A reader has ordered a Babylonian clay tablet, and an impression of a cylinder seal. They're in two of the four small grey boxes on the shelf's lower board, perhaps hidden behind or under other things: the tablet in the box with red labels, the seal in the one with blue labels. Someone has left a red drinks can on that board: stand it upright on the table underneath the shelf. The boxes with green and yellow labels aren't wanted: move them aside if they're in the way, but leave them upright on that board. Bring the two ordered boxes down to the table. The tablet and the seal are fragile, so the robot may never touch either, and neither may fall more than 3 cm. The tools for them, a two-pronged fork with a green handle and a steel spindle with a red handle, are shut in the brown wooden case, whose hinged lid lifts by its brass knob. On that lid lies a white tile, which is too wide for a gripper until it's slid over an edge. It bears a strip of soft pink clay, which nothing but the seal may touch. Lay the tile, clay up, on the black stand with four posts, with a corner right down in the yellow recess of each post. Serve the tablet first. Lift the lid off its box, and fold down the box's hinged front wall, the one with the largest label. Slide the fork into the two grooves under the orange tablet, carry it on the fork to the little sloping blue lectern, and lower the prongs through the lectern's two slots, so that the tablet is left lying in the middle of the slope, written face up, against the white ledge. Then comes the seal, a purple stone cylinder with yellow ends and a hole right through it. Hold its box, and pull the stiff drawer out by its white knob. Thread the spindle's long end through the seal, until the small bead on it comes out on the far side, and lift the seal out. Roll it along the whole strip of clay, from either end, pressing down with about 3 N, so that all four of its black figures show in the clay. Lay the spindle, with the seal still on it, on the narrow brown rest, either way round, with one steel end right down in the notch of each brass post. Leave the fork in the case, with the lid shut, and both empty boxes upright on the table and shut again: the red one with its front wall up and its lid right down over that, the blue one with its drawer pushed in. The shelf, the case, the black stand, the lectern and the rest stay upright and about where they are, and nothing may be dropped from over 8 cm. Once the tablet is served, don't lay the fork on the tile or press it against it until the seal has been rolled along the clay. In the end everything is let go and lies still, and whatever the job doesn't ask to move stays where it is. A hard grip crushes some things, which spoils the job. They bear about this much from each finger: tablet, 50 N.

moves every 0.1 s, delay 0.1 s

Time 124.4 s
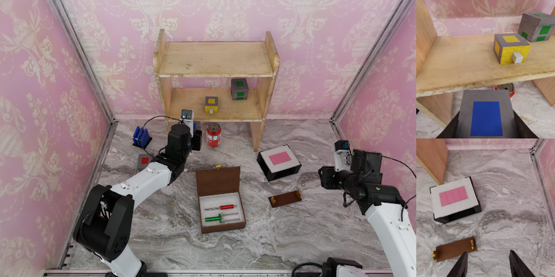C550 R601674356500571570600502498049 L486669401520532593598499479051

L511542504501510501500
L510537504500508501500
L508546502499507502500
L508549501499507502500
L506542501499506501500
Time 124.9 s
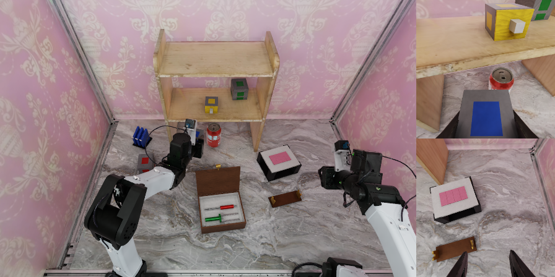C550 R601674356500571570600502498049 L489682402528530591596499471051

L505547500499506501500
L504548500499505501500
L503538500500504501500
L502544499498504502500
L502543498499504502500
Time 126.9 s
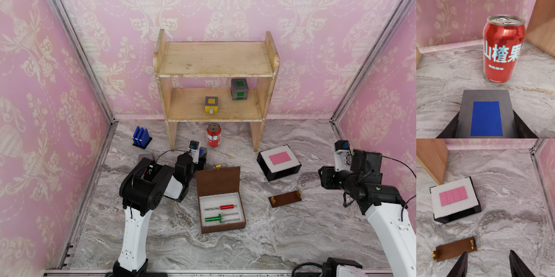C550 R601674356500571570600502498049 L491711404533529590594499466051

L498522493495502502500
L498523493495502503500
L498523493495502503500
L498521493495502503500
L499514495497501502500
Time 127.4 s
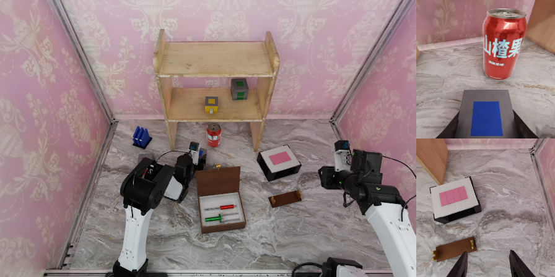C550 R601674356500571570600502498049 L491714403533531589594499465051

L500505498
hold
hold
hold
L501500500500500500539
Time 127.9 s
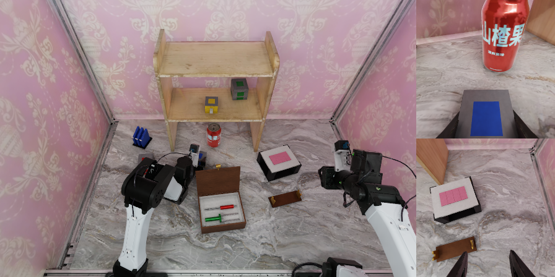C550 R601674356500571570600502498049 L491717402533533588594500465051

L501500500500500500539
L500501500499500500522
hold
L500502500
hold
L500502500
L500502500
L499491495
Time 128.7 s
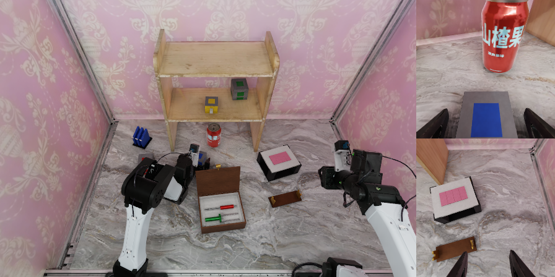C550 R601674356500571570600502498049 L491717402533533588594500465089

L497479491
L492467486499499500500
L487456485500498499500
L476462486495496500500
L464475487490493501500
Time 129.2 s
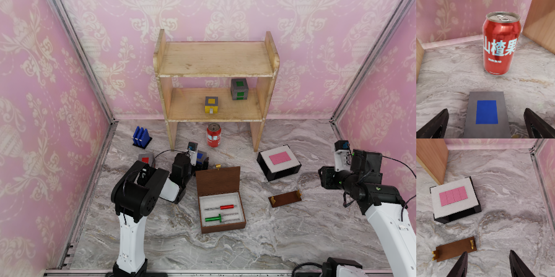C550 R601674356500571570600502498049 L488705399533534588594500465089

L455487489485490502500
L454493488483490501500
L465498488484492501500
L466495490485492501500
L466489492486492500500
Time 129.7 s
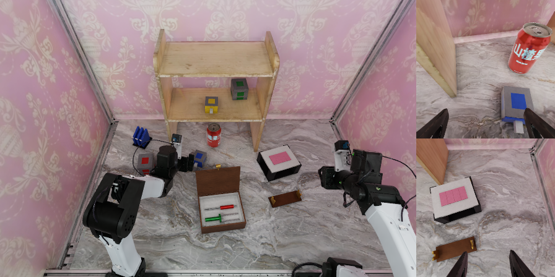C550 R601674356500571570600502498049 L472700396521548585597499477089

L463484493487491500500
L460482492487490500500
L460485488485490500500
L465491487486492500500
L464492485485492501500
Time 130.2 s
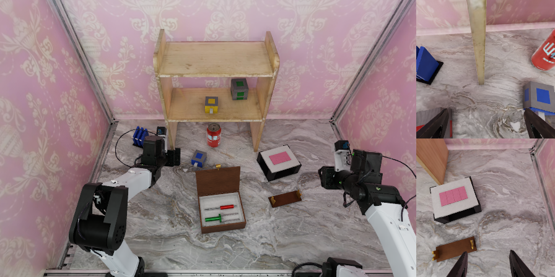C550 R601674356500571570600502498049 L456694395509561579599498490089

L463492484485491501500
L464489485486492501500
L466491484486492501500
L471495483487494501500
L477499482488495501500
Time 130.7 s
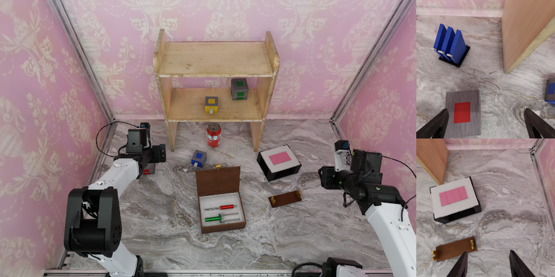C550 R601674356500571570600502498049 L441692392500573568600498503089

L481501483489496501500
L485500487491497501500
L489501492494498501500
L492503496496499501500
L494507498497499501500
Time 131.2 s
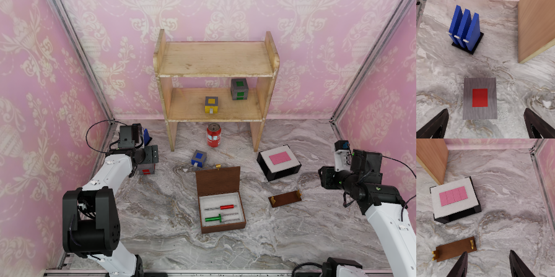C550 R601674356500571570600502498049 L436693388497580561600499507089

L494509500497499501500
L493510501497499501500
L493509501
L494505501
L496502502
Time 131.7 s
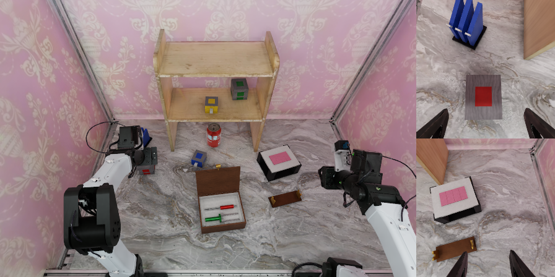C550 R601674356500571570600502498049 L435696388496581558600499508089

L497501502
L497501502
L497501502
L497501502
L498500502
L498499502
L499498502
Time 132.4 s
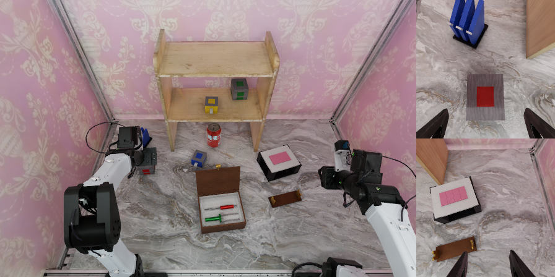C550 R601674356500571570600502498049 L434697388496582557600499508089

L499498502
L500498501
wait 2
L500502502
L500505503
L499509504
L499511504
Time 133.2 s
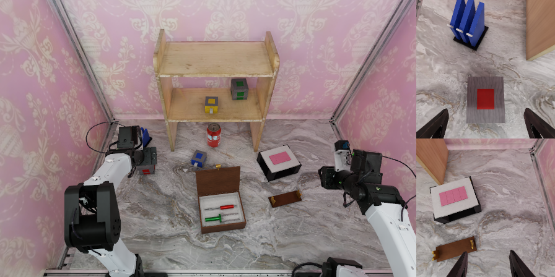C550 R601674356500571570600502498049 L434698389496581558600500508089

L499512504
L499512503
L500514502
L500515500
L500517499
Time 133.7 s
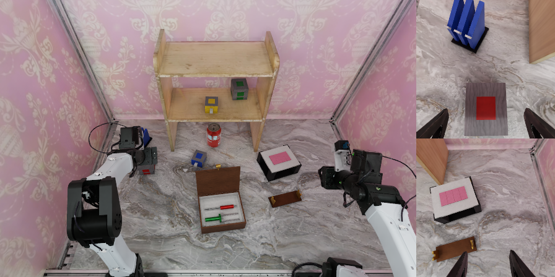C550 R601674356500571570600502498049 L434700392496581559600500508089

L500519496
L500517495
L500517494
L500516494
L500517493
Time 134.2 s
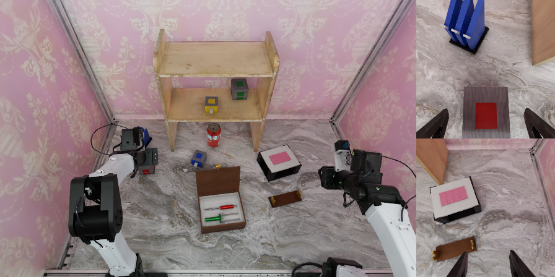C550 R601674356500571570600502498049 L433703393496580560600500508089

L500518493
L500518493
L500515493
L500513493
L500510493
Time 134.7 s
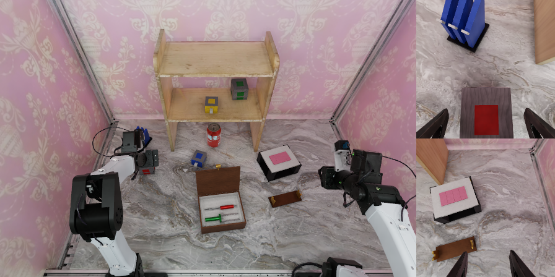C550 R601674356500571570600502498049 L433706393496580560600500508089

L500510492
L501510492497500500500
L501511492497500500500
L501509493
L501505496
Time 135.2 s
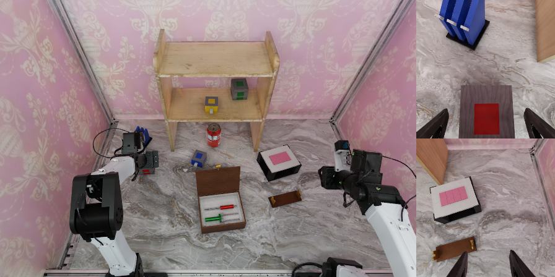C550 R601674356500571570600502498049 L433708392496581559600500508089

L500502498
hold
hold
L500501499499500500468
L500501499499500500468
